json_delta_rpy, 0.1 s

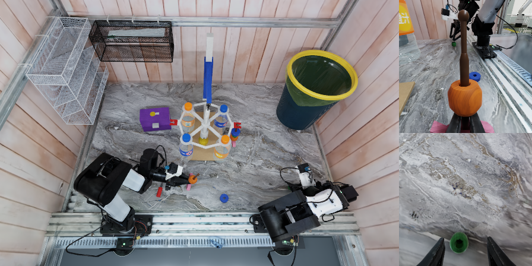R 143 -395 50, 62 13 -77, 26 -96 4, 46. L 151 55 82, -17 -98 -14, -99 17 1, 8. Camera -130 20 947, 50 -1 -86, -1 -100 1

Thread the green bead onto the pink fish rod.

{"right": {"position": {"x": 0.0, "y": -1.1, "z": 0.4}, "rotation": {"roll": -0.5, "pitch": -0.1, "yaw": -0.2}, "grip": 0.52}, "left": {"grip": 0.00}}
